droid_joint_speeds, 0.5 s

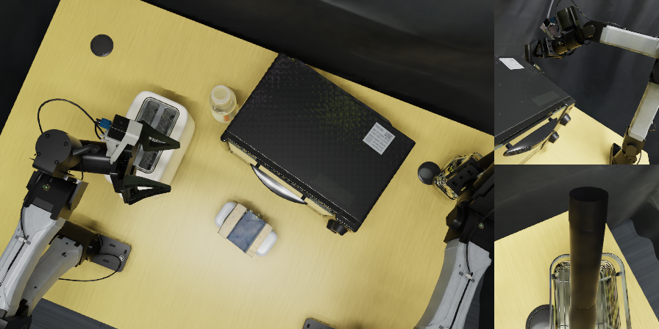R joints -9 105 89 -36 11 11, 477 -438 182, 57 -29 -77, -42 -91 3, 63. L joints -3 57 48 8 73 -28, 246 159 364, 26 -97 -1, -84 -23 49, 91. Camera 229 2 1216, 8 3 -100, 37 -93 0

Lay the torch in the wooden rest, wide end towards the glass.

[-0.04, 0.10, 0.06, 0.03, -0.02, -0.02, 0.30, 0.00, 0.00, 0.00, 0.00, 0.00, 0.00, 0.00]
